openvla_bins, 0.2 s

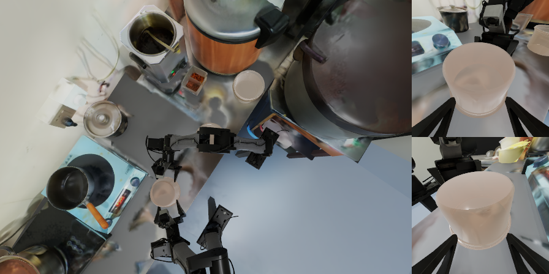R -195 203 1017, -12 97 21, -98 -15 11, 87. L -178 325 979, -26 -81 52, 95 -31 0, 88. Camera 1055, 0 -13 -99

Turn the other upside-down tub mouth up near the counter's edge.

133 135 123 124 129 121 240 130 126 124 134 127 132 241
